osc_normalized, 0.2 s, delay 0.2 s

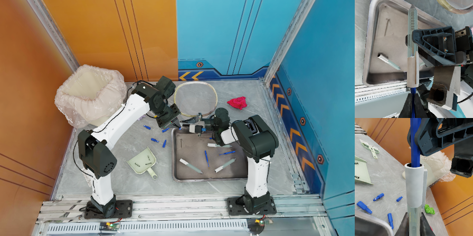R 345 -23 149, 9 100 -1, 72 -5 70, 14. L 293 -6 218, -7 -50 -86, 39 -81 44, 5. Camera -120 -8 912, 55 1 -84, -2 -100 -2

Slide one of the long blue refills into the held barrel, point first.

[0.000, 0.000, 0.000, 0.000, 0.000, 0.000, 1.00, 0.007, -0.002, 0.002, -0.003, -0.009, 0.000, 0.35]
